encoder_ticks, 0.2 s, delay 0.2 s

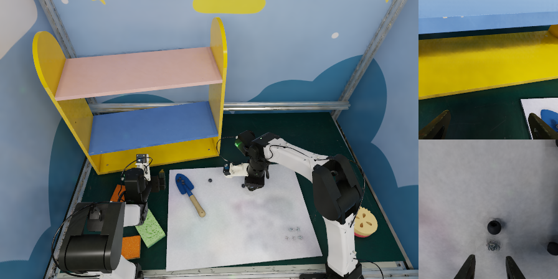R joints 33 120 93 -63 0 -47, 340 -94 42, 0 0 -100, 98 -19 0, 32. L joints -2 89 24 39 1 -1, 388 295 68, 89 -4 -46, -3 -100 3, 92. Camera -123 97 875, 64 -3 -77, -3 -100 2
2420,3418,3109,1336,2045,1508,32,2029,3063,2316,2487,2064,2038,92

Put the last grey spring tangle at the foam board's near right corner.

2418,3433,3104,1339,2046,1512,33,2029,3063,2316,2487,2064,2038,92
